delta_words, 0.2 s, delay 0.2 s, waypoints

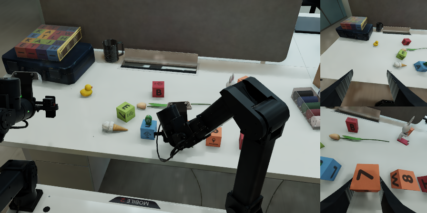R 74 706 780, 13 56 81, 99 -13 -7, 47. L -366 566 749, 7 45 89, 100 0 -7, 75. Camera 762, 0 61 79, 100 0 0

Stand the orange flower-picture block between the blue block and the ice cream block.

R left 2 down 23 away 12 tipaway 10 cw 4 tipleft 6 close 19 L right 0 tipaway 0 open 1
